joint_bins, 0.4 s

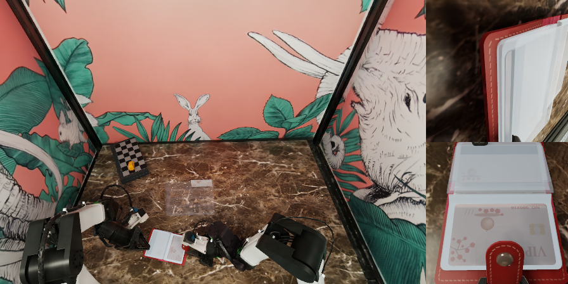R joints 55 111 35 40 -21 -14, 196 74 17, 15 83 -54, 98 -19 -1, 21. L joints 10 98 46 -56 37 27, 204 236 34, -14 -64 -75, -14 -74 66, 16. Camera -91 -18 893, 69 0 -73, -2 -100 -2

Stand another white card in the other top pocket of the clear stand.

129 128 128 128 129 129 29 116 115 127 130 120 110 43
